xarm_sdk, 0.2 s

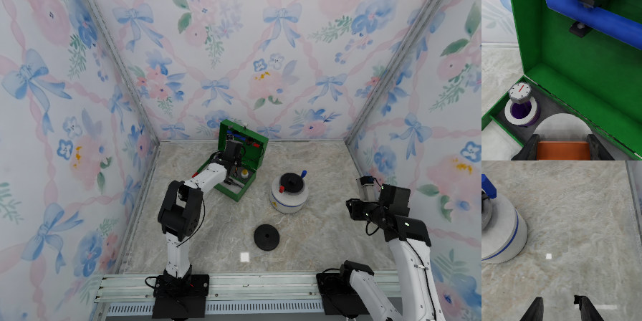R 233 -334 218, 65 0 -76, 0 -100 0, 34. L 519 131 149, 78 1 -63, 2 -100 1, 43. Camera -94 95 902, 61 -2 -79, -1 -100 1
right.set_servo_cartesian([232.6, -333.9, 217.9, -179.8, -40.5, 0.0])
right.set_gripper_position(316)
left.set_servo_cartesian([518.6, 130.6, 148.6, 179.4, -51.0, 1.6])
left.set_gripper_position(401)

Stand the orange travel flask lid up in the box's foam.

right.set_servo_cartesian([232.6, -334.0, 218.0, -179.8, -40.6, 0.0])
right.set_gripper_position(319)
left.set_servo_cartesian([519.3, 129.8, 141.2, 179.7, -51.5, 1.0])
left.set_gripper_position(300)
